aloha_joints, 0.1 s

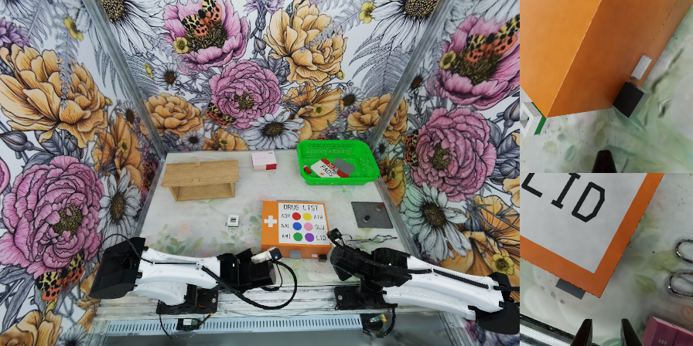R joints 67 32 27 -66 24 38, 108 -217 91, 48 13 -87, 40 -91 9, 23. L joints -85 70 34 -34 -38 -9, 122 78 90, 63 -22 -74, -75 -42 -51, 0. Camera -155 65 881, 65 -2 -76, -2 -100 0
[-1.487, 1.215, 0.600, -0.597, -0.656, -0.157, 0.00, 1.177, 0.565, 0.468, -1.149, 0.412, 0.670, 0.24]

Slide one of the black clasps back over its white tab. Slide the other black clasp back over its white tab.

[-1.487, 1.215, 0.600, -0.597, -0.655, -0.157, 0.00, 1.179, 0.565, 0.468, -1.150, 0.412, 0.670, 0.18]
